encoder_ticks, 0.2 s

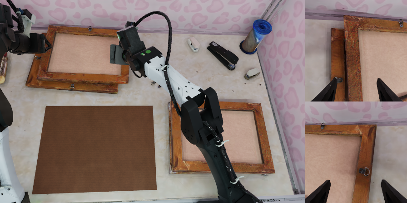R joints 32 147 130 -30 8 26, 570 26 86, 64 24 -73, 12 -97 -22, 86. L joints 9 141 126 -46 22 6, 594 338 87, 49 -30 -82, -12 -95 27, 67. Camera -8 11 863, 43 -10 -90, -4 -100 9
2414,3720,3533,1704,2144,2342,86,2154,3655,3481,1527,2298,2115,67

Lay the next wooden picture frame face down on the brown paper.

2413,3719,3509,1726,2145,2342,85,2154,3665,3469,1545,2299,2115,67
